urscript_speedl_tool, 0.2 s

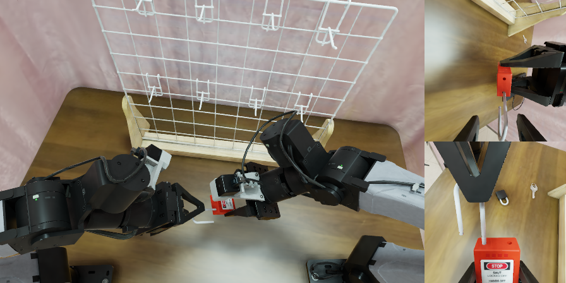R 33 571 208, -74 67 -5, -17 -12 98, 41. L -39 531 179, 73 65 21, 66 -75 2, 42. Camera 720, 0 85 52, 100 0 0

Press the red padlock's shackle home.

speedl(in_tool([0.000, 0.000, 0.000, 0.00, 0.00, 0.00]), a=5) # right
rq_move(172) # right
speedl(in_tool([0.000, 0.001, -0.001, 0.00, 0.00, 0.00]), a=5) # left
rq_move(139) # left
